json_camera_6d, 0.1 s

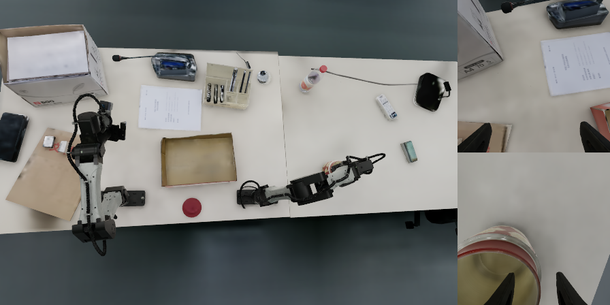R 532 117 1331, 23 23 95, 35 89 -30, 44. L -454 -119 1085, -1 -50 87, 98 18 11, 94. Camera 1331, 14 -15 -98
{"right": {"position": [0.532, 0.117, 1.331], "rotation": [0.907, -0.402, -0.128, 0.351, 0.887, -0.301], "gripper": 0.044}, "left": {"position": [-0.454, -0.119, 1.085], "rotation": [0.209, -0.847, -0.489, 0.978, 0.175, 0.114], "gripper": 0.094}}

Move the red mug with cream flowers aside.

{"right": {"position": [0.535, 0.117, 1.339], "rotation": [0.903, -0.406, -0.139, 0.355, 0.888, -0.291], "gripper": 0.044}, "left": {"position": [-0.454, -0.119, 1.085], "rotation": [0.209, -0.847, -0.489, 0.978, 0.175, 0.114], "gripper": 0.094}}
